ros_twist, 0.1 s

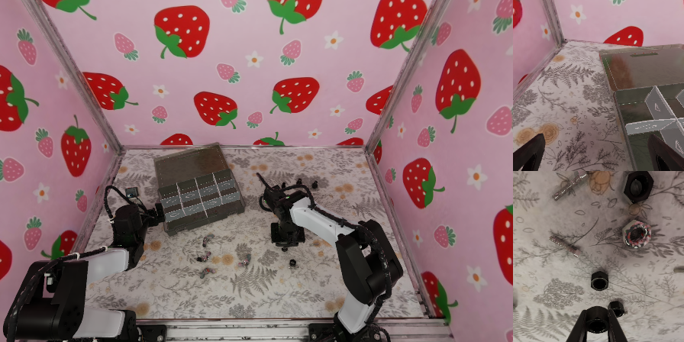R 258 -151 58, -1 0 -100, 0 -100 0, 20. L 383 332 105, 90 20 -39, 21 -98 -2, 95. Camera -106 -53 892, 63 -1 -78, -1 -100 0

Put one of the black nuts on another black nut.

right_twist: {linear: {x: -0.006, y: -0.006, z: -0.020}, angular: {x: -0.02, y: 0.02, z: -0.02}}
right_gripper: {position: 0.010}
left_twist: {linear: {x: 0.000, y: 0.000, z: 0.000}, angular: {x: 0.00, y: 0.00, z: 0.00}}
left_gripper: {position: 0.095}
